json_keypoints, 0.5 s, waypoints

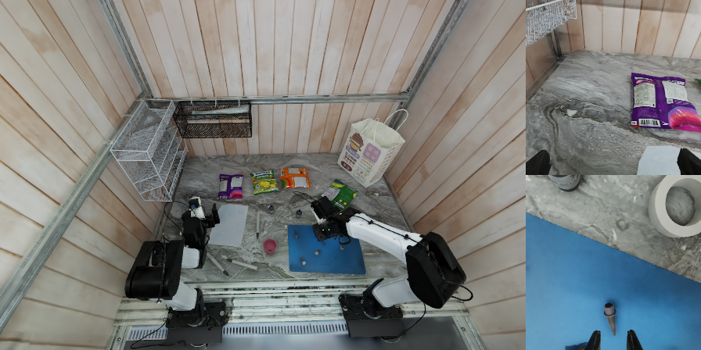R 268 -182 72, 32 -1 -95, 29 -95 11, 20. L 375 315 119, 97 7 -23, 8 -100 5, 94. Camera -117 61 905, 64 -1 -76, -3 -100 -2
{"right": {"points": [229.6, -181.1, 185.8, 261.7, -163.3, 69.9, 273.4, -201.4, 74.2]}, "left": {"points": [258.6, 306.4, 145.8, 379.8, 257.6, 121.5, 370.6, 371.5, 116.1]}}

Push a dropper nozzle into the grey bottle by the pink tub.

{"right": {"points": [234.4, -199.6, 178.2, 238.3, -172.4, 59.2, 260.9, -212.3, 59.6]}, "left": {"points": [258.6, 306.4, 145.9, 379.9, 257.6, 121.6, 370.6, 371.5, 116.2]}}
